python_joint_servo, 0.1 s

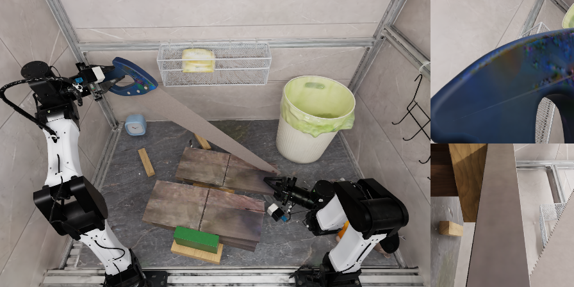R joints 6 100 12 89 -55 -90, 293 -136 149, 48 88 0, 0 0 100, 19. L joints 24 104 109 11 82 36, 449 322 500, 53 -85 4, -52 -36 -78, 27. Camera -134 34 876, 64 1 -77, 0 -100 -2
right.servo_j([0.106, 1.746, 0.205, 1.546, -0.960, -1.568])
right.gripper.move(0.019)
left.servo_j([0.427, 1.810, 1.902, 0.187, 1.427, 0.621])
left.gripper.move(0.027)

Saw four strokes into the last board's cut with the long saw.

right.servo_j([0.106, 1.746, 0.205, 1.545, -0.960, -1.566])
right.gripper.move(0.000)
left.servo_j([0.351, 1.713, 1.666, 0.239, 1.306, 0.727])
left.gripper.move(0.000)
